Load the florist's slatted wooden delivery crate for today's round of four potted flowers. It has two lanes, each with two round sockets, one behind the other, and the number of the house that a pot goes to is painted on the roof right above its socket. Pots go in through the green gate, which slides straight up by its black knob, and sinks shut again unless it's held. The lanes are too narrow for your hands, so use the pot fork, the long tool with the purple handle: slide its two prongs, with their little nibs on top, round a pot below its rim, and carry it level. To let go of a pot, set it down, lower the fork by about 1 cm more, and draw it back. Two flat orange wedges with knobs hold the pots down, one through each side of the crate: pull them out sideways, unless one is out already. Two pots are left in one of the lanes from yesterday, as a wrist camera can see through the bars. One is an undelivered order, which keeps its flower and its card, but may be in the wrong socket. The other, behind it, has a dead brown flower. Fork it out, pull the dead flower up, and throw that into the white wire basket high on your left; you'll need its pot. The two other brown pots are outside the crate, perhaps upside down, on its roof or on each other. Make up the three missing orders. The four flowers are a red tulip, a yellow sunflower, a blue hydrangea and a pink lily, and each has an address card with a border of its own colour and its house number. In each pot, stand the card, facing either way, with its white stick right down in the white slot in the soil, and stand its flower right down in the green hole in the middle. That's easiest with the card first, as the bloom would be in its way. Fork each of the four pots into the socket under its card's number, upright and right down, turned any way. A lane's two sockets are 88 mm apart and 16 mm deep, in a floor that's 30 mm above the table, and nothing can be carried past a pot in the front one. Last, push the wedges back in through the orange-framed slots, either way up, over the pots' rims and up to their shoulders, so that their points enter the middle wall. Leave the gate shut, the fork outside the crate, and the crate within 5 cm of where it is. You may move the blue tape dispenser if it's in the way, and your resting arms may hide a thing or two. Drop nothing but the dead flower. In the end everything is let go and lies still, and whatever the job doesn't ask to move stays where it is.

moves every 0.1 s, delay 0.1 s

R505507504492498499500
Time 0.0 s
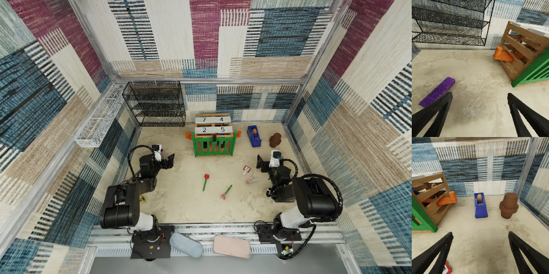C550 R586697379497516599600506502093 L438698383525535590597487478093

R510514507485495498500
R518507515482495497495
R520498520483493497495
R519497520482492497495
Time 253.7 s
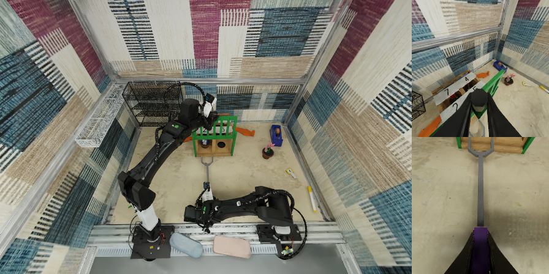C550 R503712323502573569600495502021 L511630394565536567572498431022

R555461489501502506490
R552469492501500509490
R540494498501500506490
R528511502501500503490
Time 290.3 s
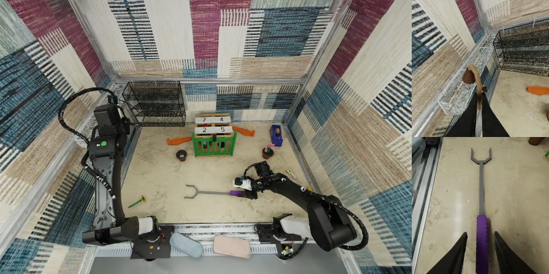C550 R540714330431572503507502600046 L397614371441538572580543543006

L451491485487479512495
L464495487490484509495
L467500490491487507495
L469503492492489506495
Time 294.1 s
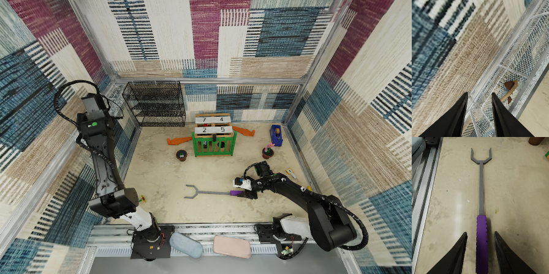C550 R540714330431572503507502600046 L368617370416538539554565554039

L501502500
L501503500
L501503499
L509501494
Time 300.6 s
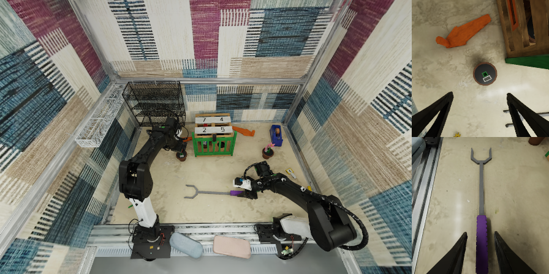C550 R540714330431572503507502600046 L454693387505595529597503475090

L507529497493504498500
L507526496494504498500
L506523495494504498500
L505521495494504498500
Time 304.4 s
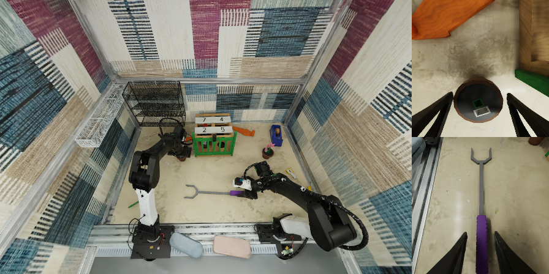C550 R540714330431572503507502600046 L458715391505597524599499485090

hold
L500499499500500500460
L500499499500500500460
L500499500500500500460
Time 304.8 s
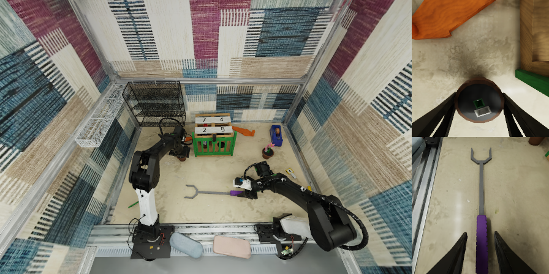C550 R540714330431572503507502600046 L458715391504597524599499485071

L500500500500500499460
L500499500500500499460
L500500499500500499460
L498487494498496500490
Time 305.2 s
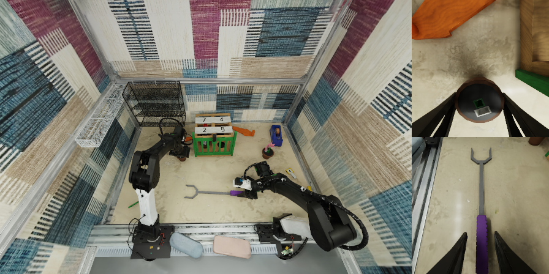C550 R540714330431572503507502600046 L458715391504597524599499485072

L496475488497492500490
L498458476497485500490
L500442469501480501490
L503434467504476501490
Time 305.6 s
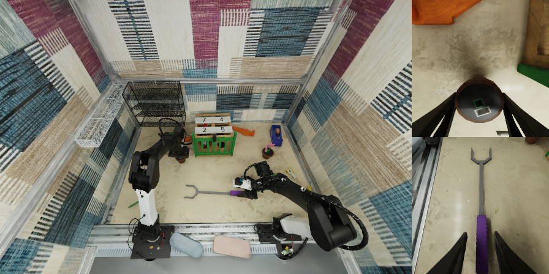C550 R540714330431572503507502600046 L458711385501598518600500496072

L503436468506474501490
L501450471505472501490
L498462473503470501490
L499470476502470501490
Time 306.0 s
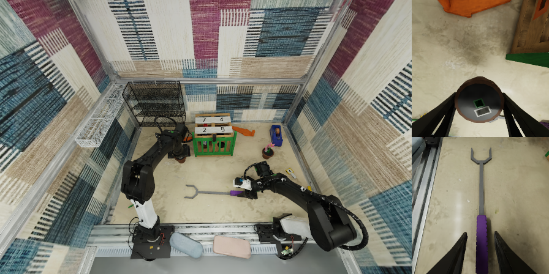C550 R540714330431572503507502600046 L460696375496598520598500519072

L499472479503470501490
L501475483505470501490
L501478485506470501490
L502483488506470501490
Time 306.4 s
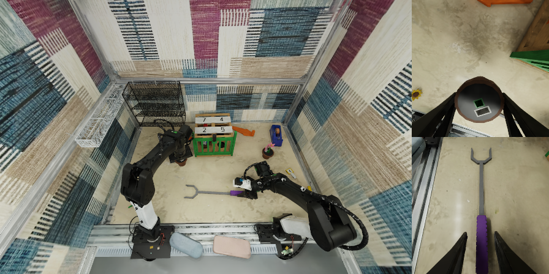C550 R540714330431572503507502600046 L463693369489598518589502545072

L502487491506470501490
L503493494506470501490
L504500496505470501490
L506510500504470501490
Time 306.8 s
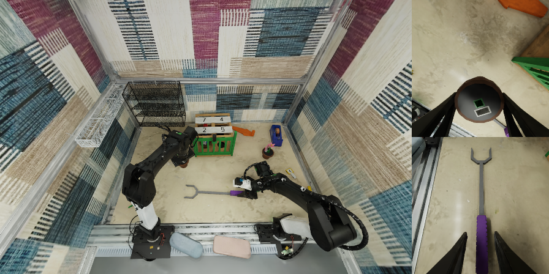C550 R540714330431572503507502600046 L465692366485597517574500567072

L507518503503470501490
L509527507503472501490
L510529510503474501490
L508523511504480501490
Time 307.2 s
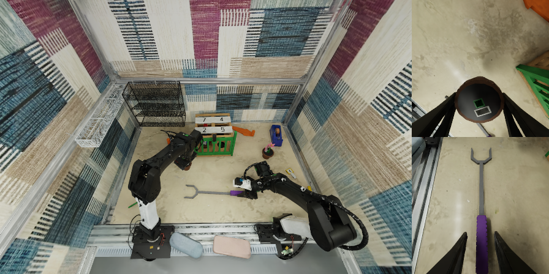C550 R540714330431572503507502600046 L469701367481597511554501584072

L506521510503485502490
L505517510504489502490
L504515509503491502490
L503514508503493502490
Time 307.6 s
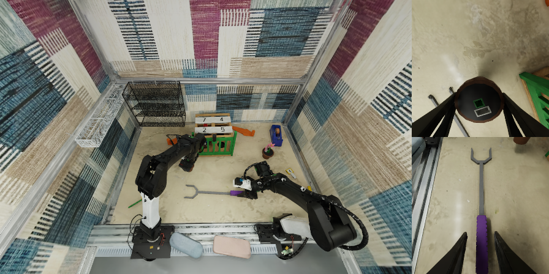C550 R540714330431572503507502600046 L471708368479597509542501591072

L502511507502494502490
L501507506502496502490
L499506503501498502490
L499505502
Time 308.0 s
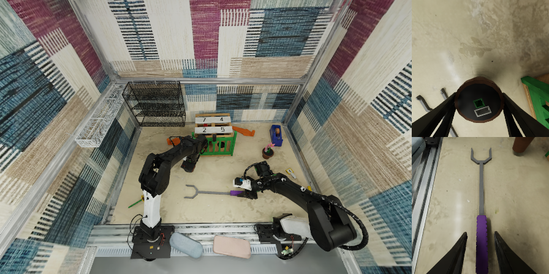C550 R540714330431572503507502600046 L472712370478597508538501593072

L498506501
L497509499500500503490
L496511497499500504490
L496508498499500504490
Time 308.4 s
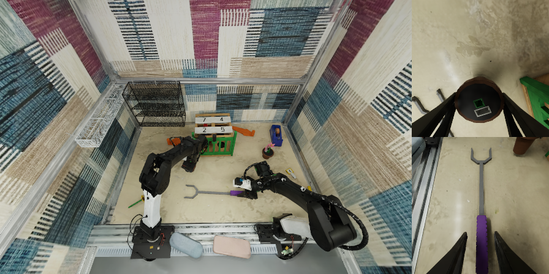C550 R540714330431572503507502600046 L472714370479597509537499593072

L496505498499500503490
L495503498500500503490
L495502498500500503490
L495502498500500503490
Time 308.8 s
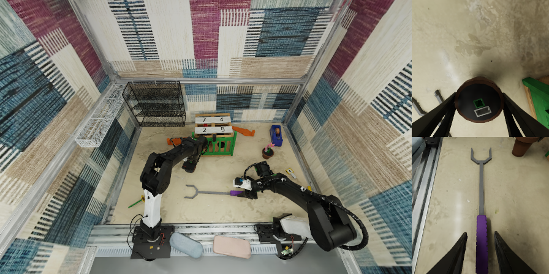C550 R540714330431572503507502600046 L472715370479597509537500593072

L495501498500500503490
L495501498499500503490
L496500498
L497500498
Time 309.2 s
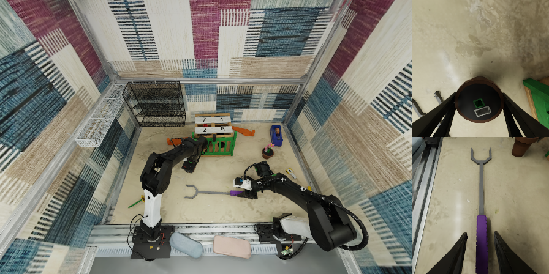C550 R540714330431572503507502600046 L472715370477597510537500593072

L497500498
L498501498
hold
hold
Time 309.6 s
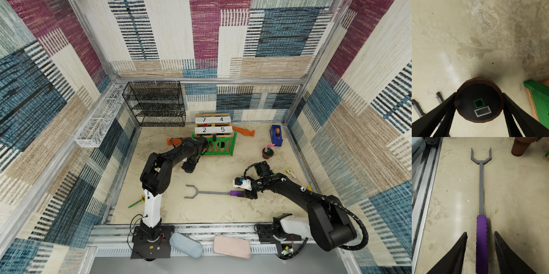C550 R540714330431572503507502600046 L471715370476597509537501593072

hold
hold
R513495500496503496500 L500500500500500500522
R526489499492507492500 L500500500500500500522
R536481506491510490500 L500500500500500500520
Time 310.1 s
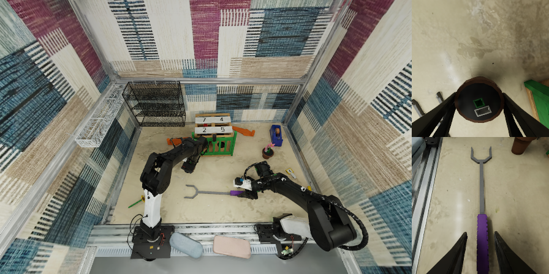C550 R543713331433574503510506599046 L471715369476597508537501593091

R538476509493511489500
R535479507493510489500 L501499502
R536482505492510489507 L501499502
R539484505492511488507 L501499502
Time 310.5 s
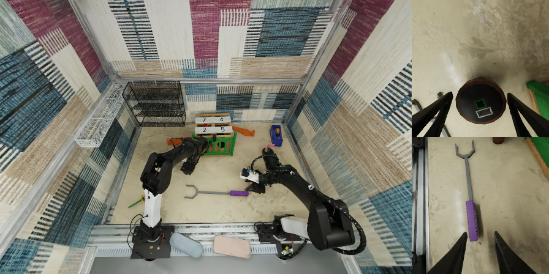C550 R553705337440580508524509597049 L471715369475597508537502593092

R538486506492511489500 L501499502
R539489507491511488500 L501499501
R540491507490512488500 L501499501
R537492507490511489500 L501499501
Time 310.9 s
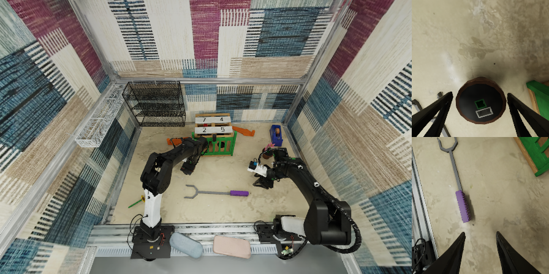C550 R565700342450586511539511592052 L471715369475597508537502593092

R539492508490512489506 L501494499500500500500
R540493508490512488506 L501489497
R538495507491512489500 L501487495499500501500
R539496508491512488500 L504480496
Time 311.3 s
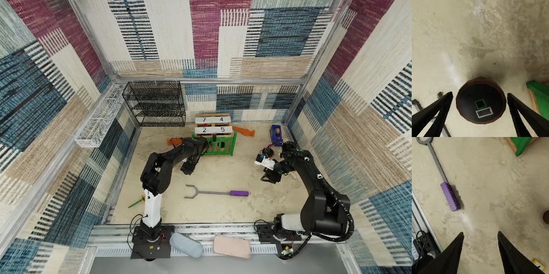C550 R577697347460591512551511585057 L471715369475597507537503593092

R541498508490514488500 L506474497499502500500
R538498508490513489500 L507474497
R540500509490514489500 L500471488499507500500
R541501509490515489500 L494469478498511500500
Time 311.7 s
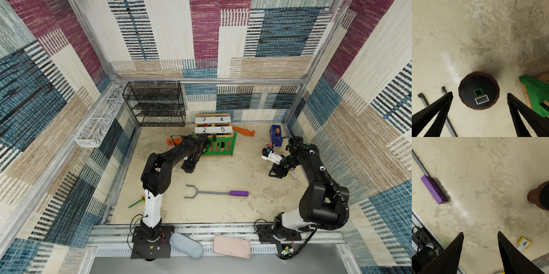C550 R588696352471595511563511577057 L473710369475597508538502593092

R538501508491514489500 L492467475498512499500
R537502507491514489505 L485469469497514499492
R535503506491513490505 L479477465496516499492
R537504507491514490500 L474484459494518500495
